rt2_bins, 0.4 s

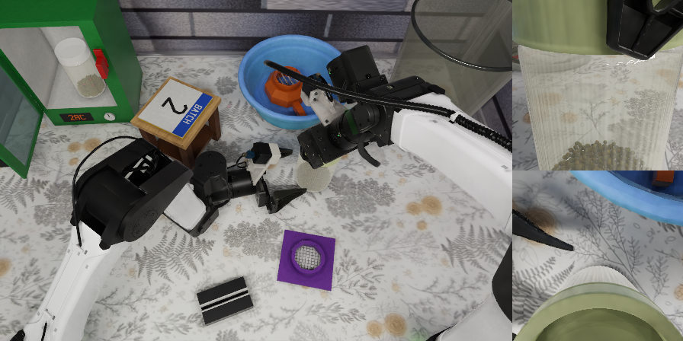R 381 -141 128, 34 20 -92, 50 -87 0, 81. L 370 -93 44, 25 -97 -1, -97 -25 1, 93. Camera -3 -2 709, 49 -2 -87, 0 -100 2

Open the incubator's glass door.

0 128 128 128 128 128 128 119 131 117 128 128 128 128 0
